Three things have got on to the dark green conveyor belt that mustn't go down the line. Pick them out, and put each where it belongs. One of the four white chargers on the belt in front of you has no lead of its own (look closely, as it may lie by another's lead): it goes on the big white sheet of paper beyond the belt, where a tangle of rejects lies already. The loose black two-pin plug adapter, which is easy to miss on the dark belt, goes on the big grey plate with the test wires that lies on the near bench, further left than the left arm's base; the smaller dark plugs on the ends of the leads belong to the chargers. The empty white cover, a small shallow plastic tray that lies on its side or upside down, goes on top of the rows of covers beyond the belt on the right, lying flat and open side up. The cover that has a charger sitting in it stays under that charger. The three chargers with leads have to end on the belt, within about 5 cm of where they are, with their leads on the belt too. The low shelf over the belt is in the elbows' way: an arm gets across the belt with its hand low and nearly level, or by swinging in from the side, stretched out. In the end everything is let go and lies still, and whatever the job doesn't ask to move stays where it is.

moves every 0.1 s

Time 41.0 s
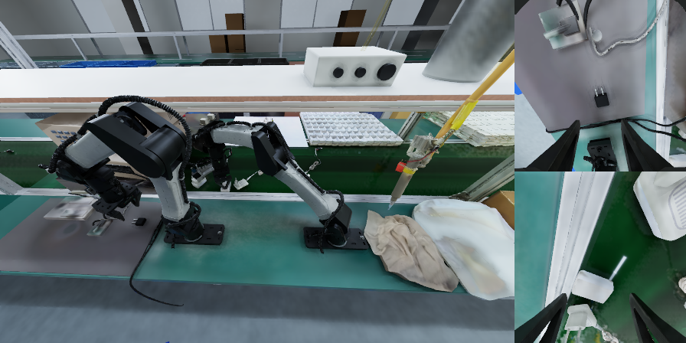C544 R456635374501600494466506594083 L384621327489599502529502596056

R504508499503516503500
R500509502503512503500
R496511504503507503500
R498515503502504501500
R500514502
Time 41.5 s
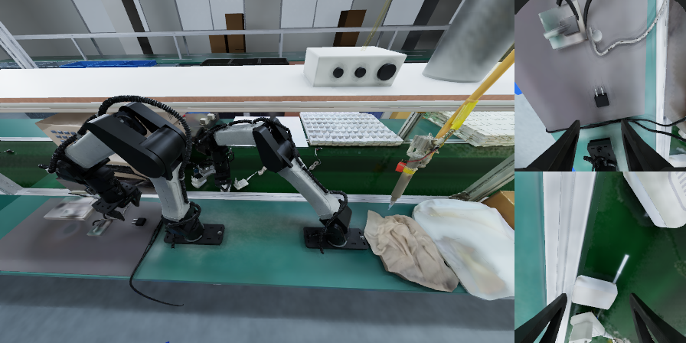C544 R456637374497600496476503597083 L384621327489599502529502596056

R501511501
R502509501
R503508500
R504507499
R504506499
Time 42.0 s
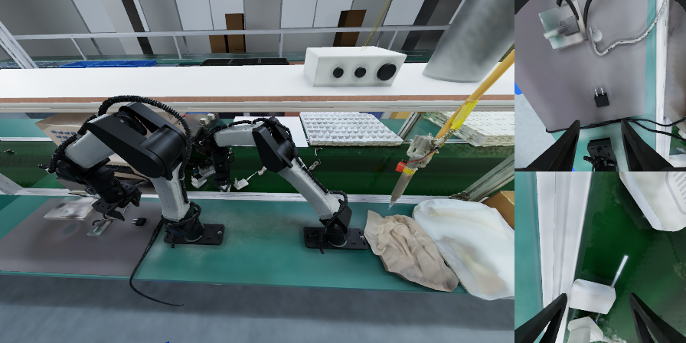C544 R455638375496600497477502597083 L384621327489599502529502596056

R504506499
R504505499
R503504500
R502503500
R501501501
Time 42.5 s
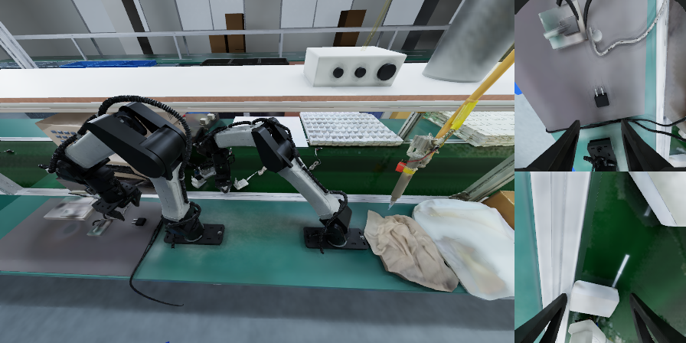C544 R456640374497600496478503597083 L384621327489599502529502596056

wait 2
R503501499500505498500
R505500498500510497500
R508500496500515495500
R511500494500518494500
R511500493500514494500
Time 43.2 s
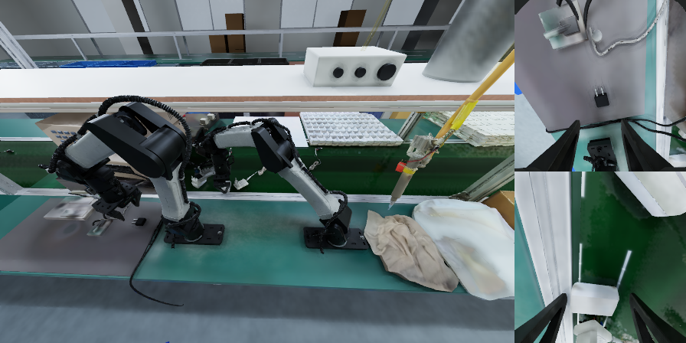C544 R457640374498600498491502600083 L384621327489599502529502596056

R512500493499510494500
R510500493499506495500
R509500494498503496500
R509500494498502496495
R508500494498501496495
